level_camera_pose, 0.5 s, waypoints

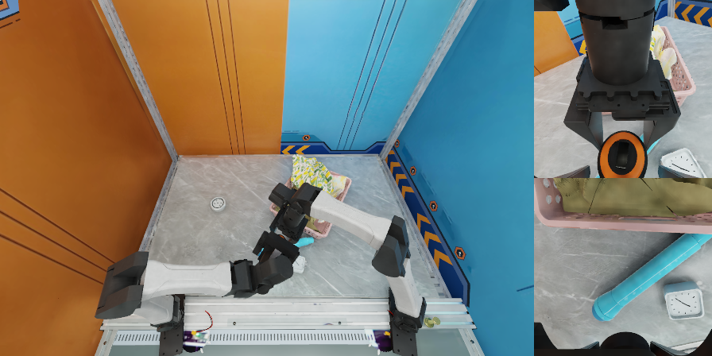R 42 746 334, -17 98 8, 85 19 -48, 53. L 27 734 296, 35 42 84, 86 22 -47, 74. Camera 879, 0 77 64, 100 1 0
R510687334483598508585519452053 L507684324535542584586522453074

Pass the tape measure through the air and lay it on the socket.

R510687334483598509586519452012 L508687328536543583585523452074
